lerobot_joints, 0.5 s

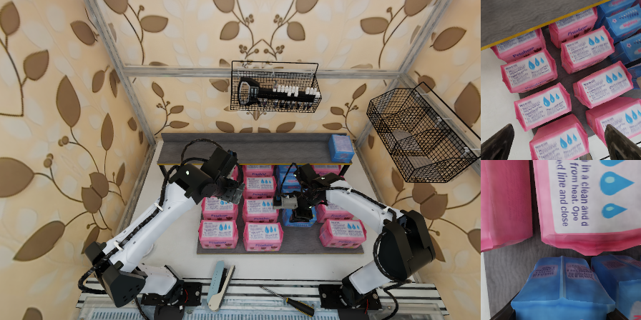R joints 26 91 66 -55 -16 -62, 263 -126 96, 3 32 -95, 100 -1 3, 57. L joints -38 78 87 -66 -9 -14, 274 121 264, 50 -20 -84, -38 -92 -1, 92. Camera -123 69 882, 64 1 -77, 1 -100 0
{"right_j1.pos": 26.2, "right_j2.pos": 91.1, "right_j3.pos": 66.2, "right_j4.pos": -54.7, "right_j5.pos": -15.5, "right_j6.pos": -62.1, "right_grip.pos": 62, "left_j1.pos": -38.0, "left_j2.pos": 78.3, "left_j3.pos": 86.5, "left_j4.pos": -66.1, "left_j5.pos": -8.7, "left_j6.pos": -13.6, "left_grip.pos": 99}

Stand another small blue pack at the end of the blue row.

{"right_j1.pos": 25.9, "right_j2.pos": 94.7, "right_j3.pos": 65.4, "right_j4.pos": -53.4, "right_j5.pos": -14.7, "right_j6.pos": -63.6, "right_grip.pos": 17, "left_j1.pos": -31.4, "left_j2.pos": 76.8, "left_j3.pos": 83.7, "left_j4.pos": -62.0, "left_j5.pos": 3.1, "left_j6.pos": -17.8, "left_grip.pos": 100}
